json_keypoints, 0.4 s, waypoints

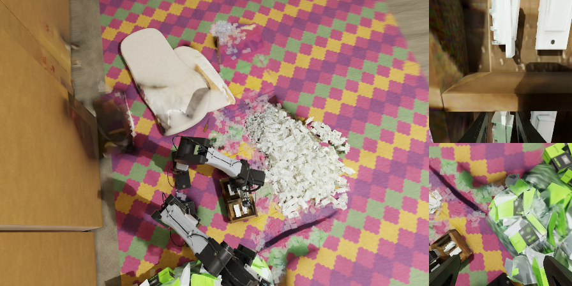R 184 -335 313, 38 -29 -88, -62 -78 -1, 92. L 266 -22 25, 0 -20 -98, -100 -4 1, 32. Camera 107 -188 1292, 6 32 -95, 98 -20 0
{"right": {"points": [139.0, -300.3, 418.9, 219.3, -291.4, 313.9, 149.4, -379.2, 313.0]}, "left": {"points": [266.3, 2.4, 142.3, 239.6, -22.9, 25.1, 291.8, -20.7, 24.4]}}

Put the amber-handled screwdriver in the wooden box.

{"right": {"points": [139.0, -300.2, 418.8, 219.2, -291.2, 313.7, 149.4, -379.0, 312.8]}, "left": {"points": [272.6, -0.4, 168.4, 249.8, -27.3, 50.9, 300.3, -25.2, 51.5]}}
